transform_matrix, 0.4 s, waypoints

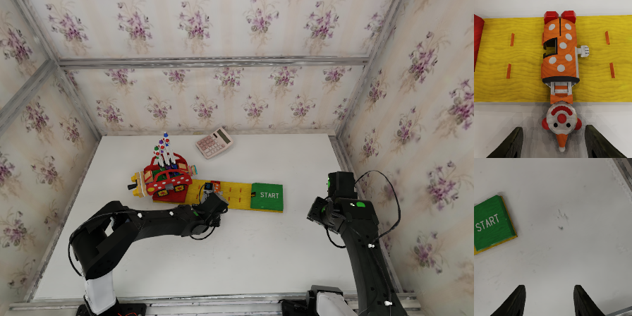R 237 -332 162, 42 -5 -91, -47 -87 -16, 50. L 332 34 25, 63 -4 -78, -11 -99 -4, 62. Camera -126 -59 878, 65 -2 -76, -2 -100 1
right matrix: 0.780 -0.469 0.416 0.237 -0.494 -0.868 -0.053 -0.332 0.386 -0.164 -0.908 0.162; gripper: 0.050
left matrix: 0.771 -0.112 0.627 0.332 -0.110 -0.993 -0.041 0.034 0.627 -0.037 -0.778 0.025; gripper: 0.062

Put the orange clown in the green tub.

right matrix: 0.780 -0.470 0.413 0.237 -0.493 -0.868 -0.056 -0.333 0.385 -0.160 -0.909 0.161
left matrix: 0.764 -0.110 0.636 0.342 -0.087 -0.994 -0.067 0.026 0.640 -0.004 -0.769 0.025; gripper: 0.063
